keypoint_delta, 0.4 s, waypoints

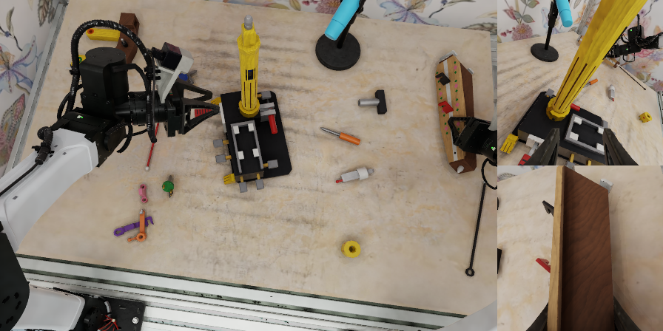R 481 730 289, -15 67 72, 95 29 -8, 45. L -77 586 275, 92 32 23, 35 -42 -84, 42. Camera 764, -1 97 25, 100 1 0

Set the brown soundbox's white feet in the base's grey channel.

R471457499531512493444488500 L497513451489535520475537501
